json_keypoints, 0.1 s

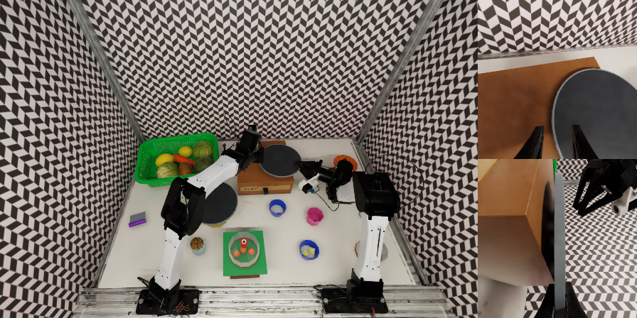R 489 -188 111, 50 86 -2, 3 0 100, 7. L 525 -11 161, 70 -34 -62, -27 -94 21, 27. Camera -111 55 892, 63 1 -77, 0 -100 -2
{"right": {"points": [428.8, -291.6, 112.8, 489.0, -188.0, 97.6, 489.8, -188.0, 124.3]}, "left": {"points": [440.8, 30.0, 235.8, 518.7, -33.2, 165.9, 531.4, 10.9, 156.0]}}

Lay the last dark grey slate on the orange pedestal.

{"right": {"points": [426.8, -292.5, 153.4, 487.4, -189.0, 143.7, 487.3, -189.0, 163.7]}, "left": {"points": [440.8, 30.0, 235.8, 518.7, -33.0, 165.8, 531.3, 10.6, 156.0]}}
